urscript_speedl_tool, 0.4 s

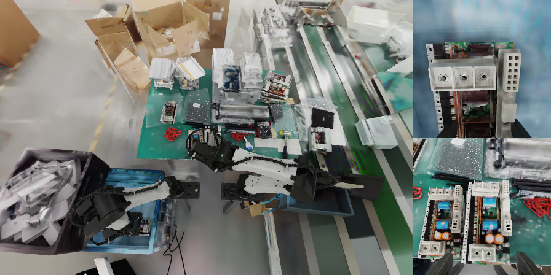R 47 764 360, 0 69 72, 100 -4 4, 62. L -339 1075 48, -14 99 -1, 2 2 100, 52. Camera 905, 2 89 46, 100 -2 0

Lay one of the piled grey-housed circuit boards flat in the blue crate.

speedl(in_tool([-0.012, 0.008, 0.011, -0.03, -0.01, -0.03]), a=5) # right
rq_move(88) # right
speedl(in_tool([-0.015, 0.005, 0.013, -0.02, -0.03, -0.01]), a=5) # left
rq_move(227) # left
